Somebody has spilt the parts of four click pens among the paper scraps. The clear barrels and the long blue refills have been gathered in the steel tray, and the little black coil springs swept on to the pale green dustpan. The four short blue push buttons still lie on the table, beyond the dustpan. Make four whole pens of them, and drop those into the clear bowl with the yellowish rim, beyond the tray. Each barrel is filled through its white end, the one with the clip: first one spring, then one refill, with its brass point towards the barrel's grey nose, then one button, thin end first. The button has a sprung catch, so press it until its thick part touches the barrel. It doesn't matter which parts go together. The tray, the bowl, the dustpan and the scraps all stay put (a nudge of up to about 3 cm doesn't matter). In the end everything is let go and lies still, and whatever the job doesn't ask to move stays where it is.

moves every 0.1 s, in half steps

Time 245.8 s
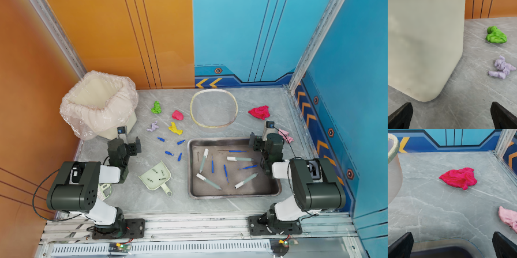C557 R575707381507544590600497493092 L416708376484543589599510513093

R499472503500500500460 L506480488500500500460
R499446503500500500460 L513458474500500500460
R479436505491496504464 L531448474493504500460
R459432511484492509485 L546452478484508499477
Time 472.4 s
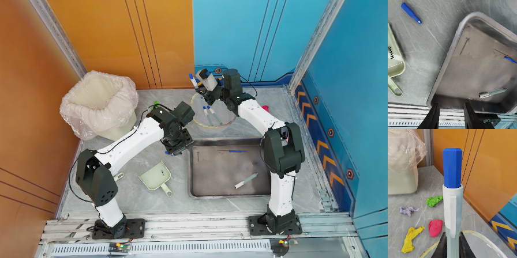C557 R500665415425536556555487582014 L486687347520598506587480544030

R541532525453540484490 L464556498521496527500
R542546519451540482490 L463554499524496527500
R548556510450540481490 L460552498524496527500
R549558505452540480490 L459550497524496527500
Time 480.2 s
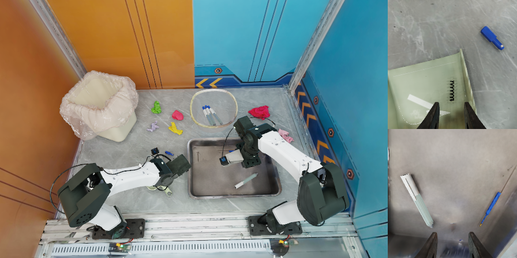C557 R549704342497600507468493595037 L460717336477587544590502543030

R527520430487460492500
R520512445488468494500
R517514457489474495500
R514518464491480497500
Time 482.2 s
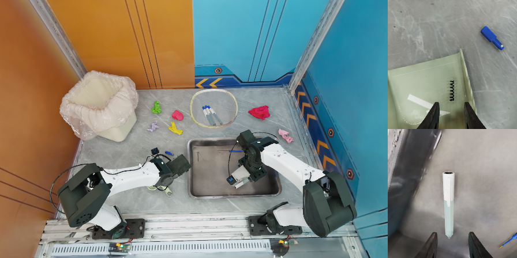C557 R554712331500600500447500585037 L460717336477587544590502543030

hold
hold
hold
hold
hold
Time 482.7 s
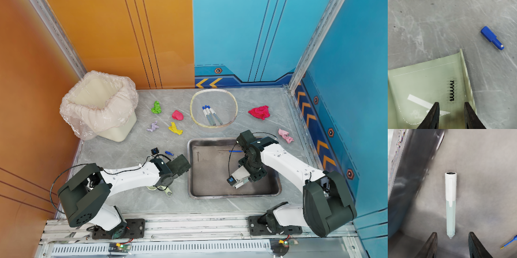C557 R554712331501600500447501585037 L460717336477587544590502543030

R503518501501502502496 L498508504500500500483
R506534498 L497516507500502500483
R506532498 L497516507500502500490
R502532506 L498520504
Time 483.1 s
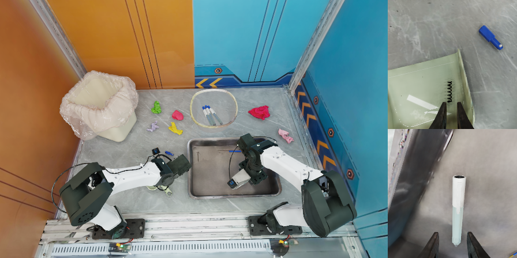C557 R555715329501600498447502585033 L461718337478587544590502543014

R499530513 L496522501
R501526512 L492522498
R501528509 L492522498
R501524512 L492520498
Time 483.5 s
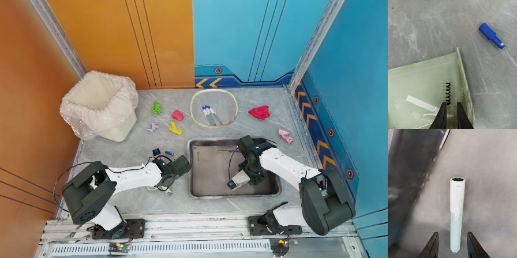C557 R555719329501600500446501584033 L461720337478587544591501542013

R500526510 L492522498
R501526509 L492522498
R501526509 L492520498
R501526509 L492520498
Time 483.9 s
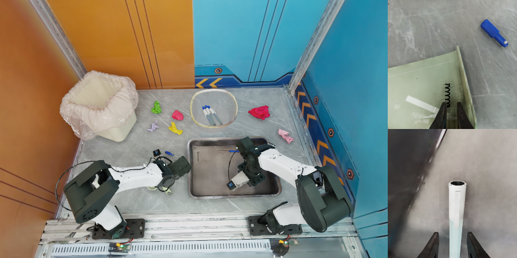C557 R555722329501600500446501584033 L461722337478587545591501542013

R500524507 L491518497
R500516507 L491516497
R500510507 L491512497
R502508506 L491512497
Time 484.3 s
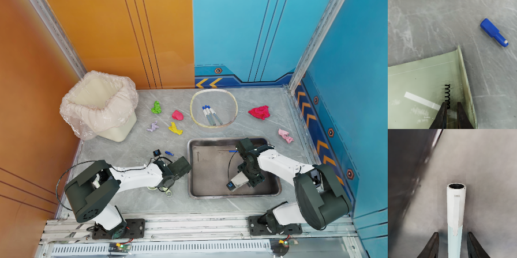C557 R555723330500600500446500584033 L461723337478587545591501542013

R502508506 L489512495
R502508503 L489512495
R502506503 L489512495
R503504501 L494506499
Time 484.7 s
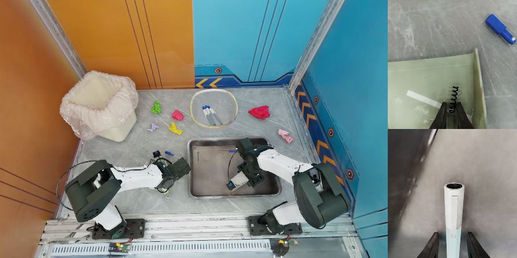C557 R555724330500600500447500585033 L460724337478587544591502542013

hold
hold
hold
hold
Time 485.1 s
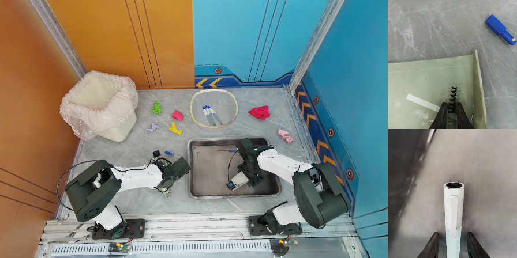C557 R555724330500600501447500585033 L460724337478587544591502542013

R500500500499500498466 L499500498499500498487
R500500500499500498466 L499500498499500498487
R500500500500500500486 L497500499500500500495
R500500500500500500487
R500500500500500500487 L497500499500498500496
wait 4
R498472504
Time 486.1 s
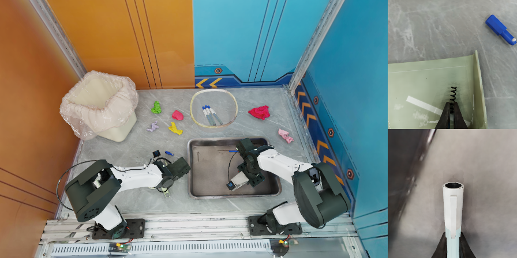C557 R555724330501600500447500585014 L460724337478587544591502542006

R495444506501502502490
R476434529509506513490
R454434553520510522490
R459454546518510522490
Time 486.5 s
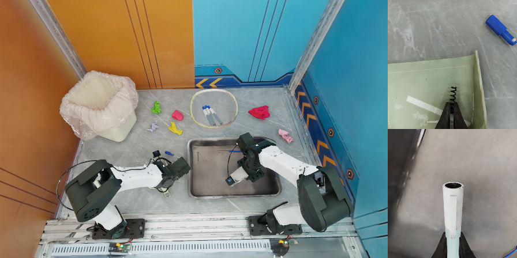C557 R552718334497600504448495585014 L460724337478587544591502542006

R450462551519512528490
R439462564524514535490
R439460566524514535490
R431454579529514538490
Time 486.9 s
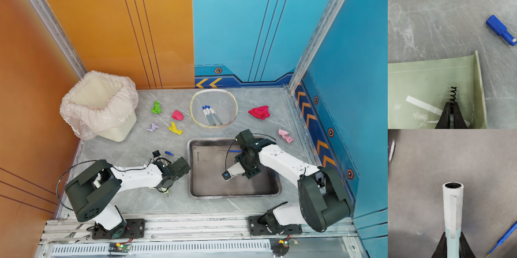C557 R547716339487599510453485587014 L460724337478587544591502542006

R427450584529514543490
R434452577527512540490
R429448580527512542490
R424442587529510546490
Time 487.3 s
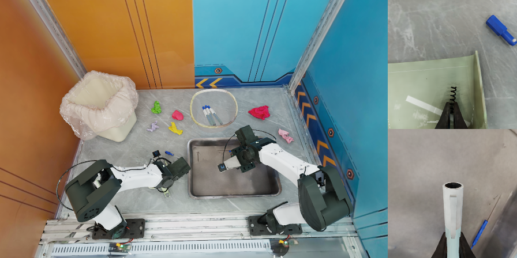C557 R540713347474594520461471587014 L460724337478587544591502542006

R429442580527508542490
R426434583529508546490
R424426587528508548490
R428428579526506545490
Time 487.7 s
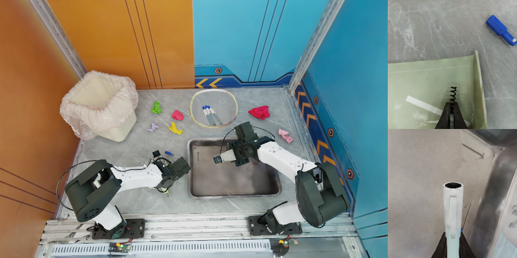C557 R532709355461588528470459586014 L460724337478587544591502542006

R426420583528504548490
R423412582531504552490
R432416574528502548490
R426408575531500552490
